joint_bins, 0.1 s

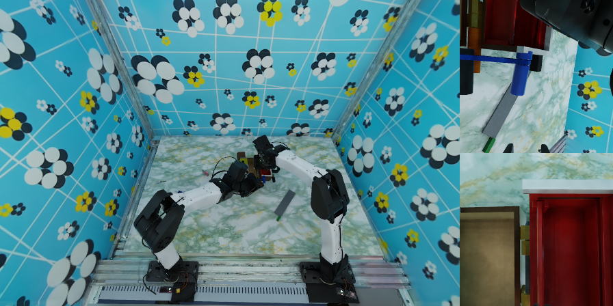R joints 30 121 101 -44 11 26, 461 -81 102, 47 5 -88, 2 -100 -5, 3. L joints -43 96 60 0 21 -68, 310 -55 147, 32 -77 -56, 10 -56 82, 19. Camera -118 69 883, 64 1 -77, 1 -100 -1

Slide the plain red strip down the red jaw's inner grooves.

128 128 128 128 128 128 73 128 128 128 128 128 128 54
